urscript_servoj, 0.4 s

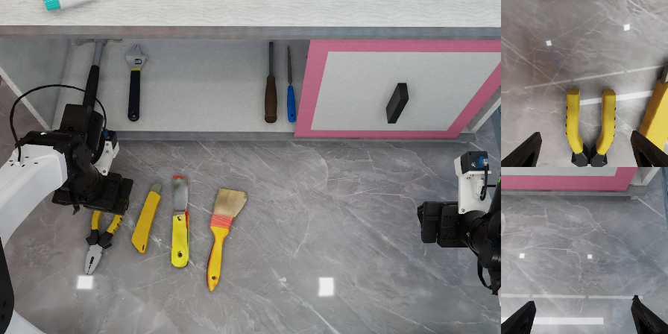R joints -14 57 38 -36 -8 -12, 262 -345 121, 57 0 -82, 0 -100 0, 92. L joints -6 98 63 -48 -1 4, 309 281 45, 6 2 -100, -17 -98 -3, 86. Camera -1 -9 879, 42 1 -91, 0 -100 -1
servoj([-0.2441, 0.9881, 0.6623, -0.6266, -0.1383, -0.2102]) # right
rq_move(9) # right
servoj([-0.0961, 1.7115, 1.0938, -0.8445, -0.0209, 0.0735]) # left
rq_move(25) # left

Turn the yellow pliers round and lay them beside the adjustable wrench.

rq_move(7) # right
servoj([-0.0924, 1.7360, 1.0242, -0.7932, -0.0051, 0.0833]) # left
rq_move(23) # left
